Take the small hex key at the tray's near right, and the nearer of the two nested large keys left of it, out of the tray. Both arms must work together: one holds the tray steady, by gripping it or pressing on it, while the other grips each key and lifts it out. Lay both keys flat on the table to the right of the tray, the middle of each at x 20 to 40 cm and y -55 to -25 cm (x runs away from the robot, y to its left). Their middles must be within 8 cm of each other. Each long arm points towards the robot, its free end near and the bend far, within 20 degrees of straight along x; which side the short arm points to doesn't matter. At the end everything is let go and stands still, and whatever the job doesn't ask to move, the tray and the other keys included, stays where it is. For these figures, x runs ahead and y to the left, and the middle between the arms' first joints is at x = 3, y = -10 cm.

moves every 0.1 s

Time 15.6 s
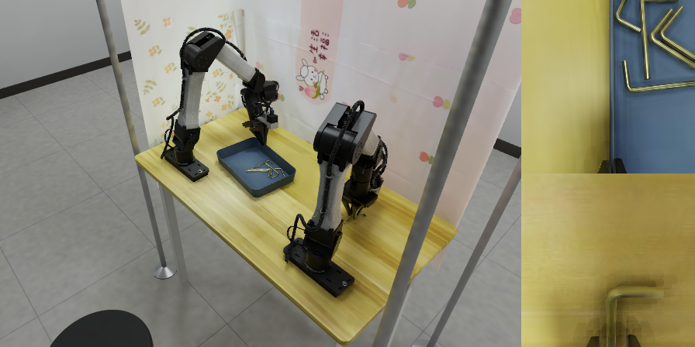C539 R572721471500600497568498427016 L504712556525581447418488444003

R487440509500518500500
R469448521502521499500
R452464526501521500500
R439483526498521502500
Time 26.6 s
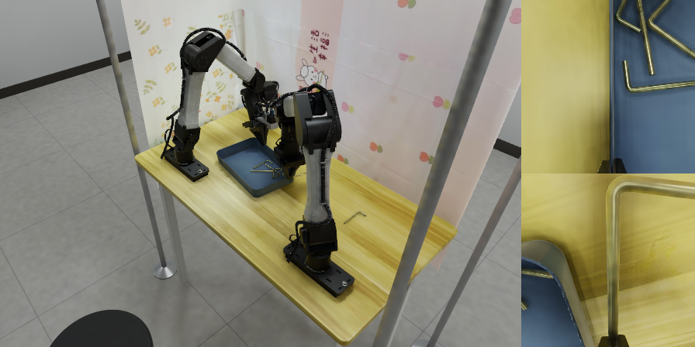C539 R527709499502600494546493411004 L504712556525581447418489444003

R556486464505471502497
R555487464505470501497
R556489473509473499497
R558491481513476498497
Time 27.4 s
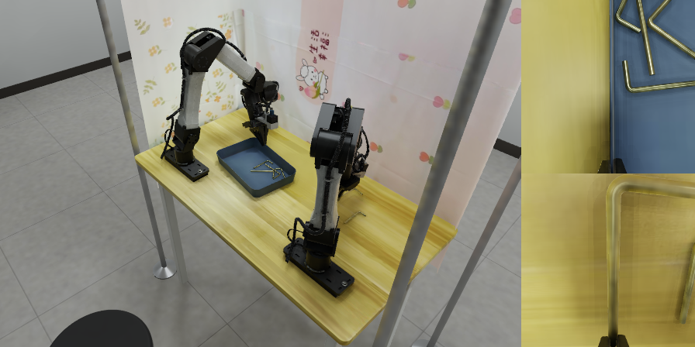C539 R560713480501600499564499423004 L504712556525581447418489444003

R503529495502494499497
R500524499501495500497
R500513503502496500497
R500508503503497500497
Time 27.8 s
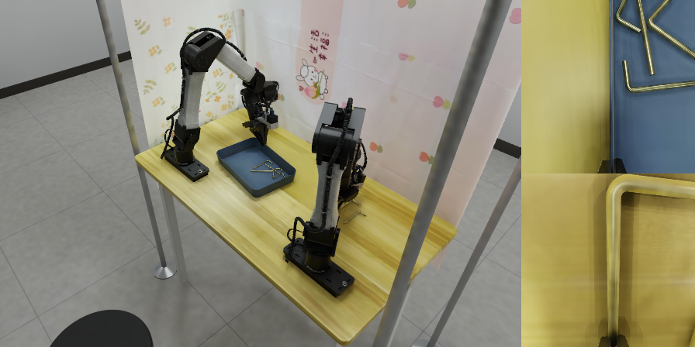C539 R560722477500600496567497426004 L504712556525581447418489444003

R500504502503497500497
R500502501503498500497
hold
R498501499
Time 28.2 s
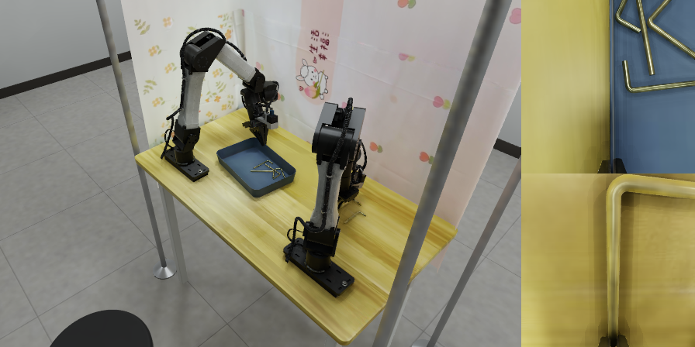C539 R560723478501600498567498426004 L504712556525581447418489444003

R498501499
R498501499
R498500499
R497500498
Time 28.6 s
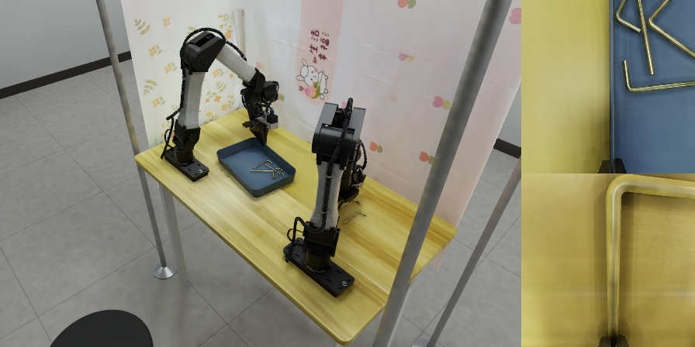C539 R560723478502600499568498427004 L504712556525581447418489444003

R498500498
R498500498
R498500498
R498500498
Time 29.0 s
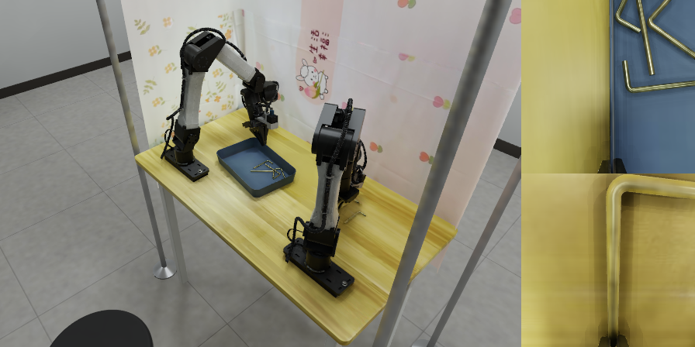C539 R560723478502600500568499427004 L504712556525581447418489444003

R498500498
R498500498499500501515 L500500500500500500526
R498499498499500501515 L500500500500500500526
R498487499499500501519 L500500500500500500515
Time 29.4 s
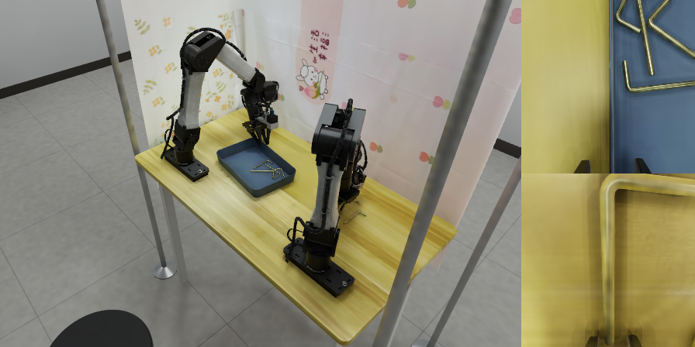C539 R560723477502600499568498427019 L504712556525581447418488444028

R498475501499499501509
R504455499500499500535
R513435501502500498531
R519429501503500498540 L497492505500500500509
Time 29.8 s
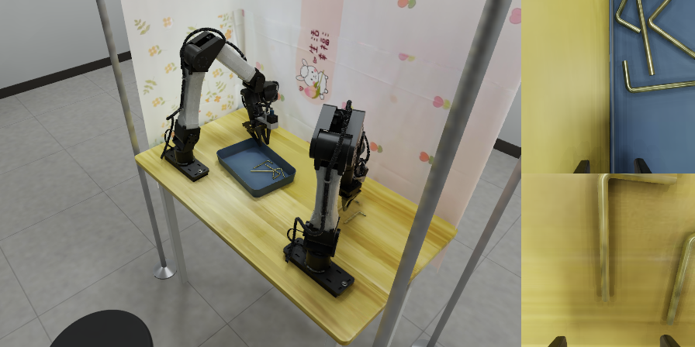C539 R562712477500600499568499427061 L504712556525581447418488444030

R519434494501500499528 L495483511500500500509
R513452489498499500527 L491468520500500500520
R507463489497498500513 L486457528500500500516
R503475493498498500506 L482457526500501501518
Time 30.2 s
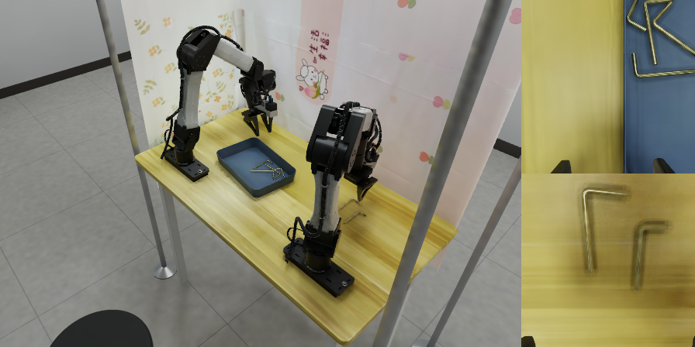C539 R565700475499600498568499426093 L503702564528581449419492442054

R503481498 L478462520499503503511
R504485501 L479474510498504505510
R505485504503499497500 L481483506498503505505
R505485506504500497500 L485493502498503505500
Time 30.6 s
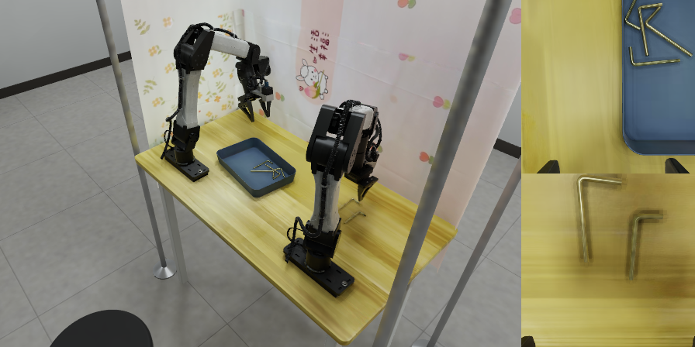C539 R565698473499600496568498427093 L500692569529581448418492443066

R505487505504500497500 L488500500499502505500
R504492503502500498500 L491503500499502504500
R502497501 L493504501500501504500
R502500500 L494504502500501503500
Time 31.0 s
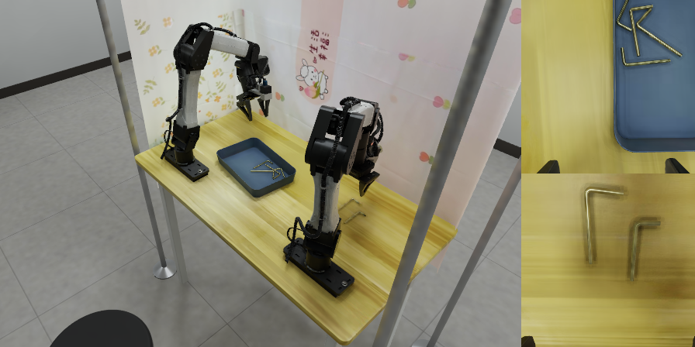C539 R566695474500600499568499427093 L499691568527580447418490444066

L495504503501501503500
L495504503
L497504502
L498503501
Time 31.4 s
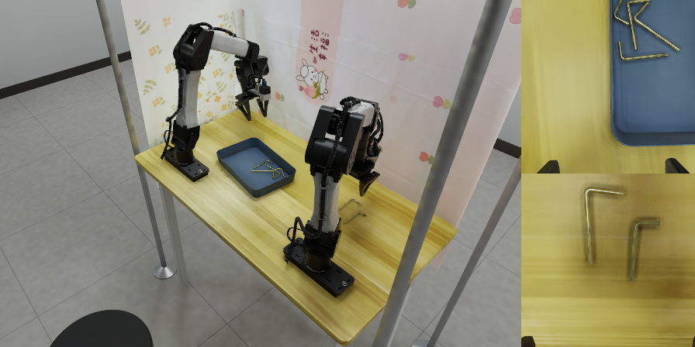C539 R566695474500600499569499427093 L498691569525582448418490444066

L500503500
L500502500
L500502500
hold
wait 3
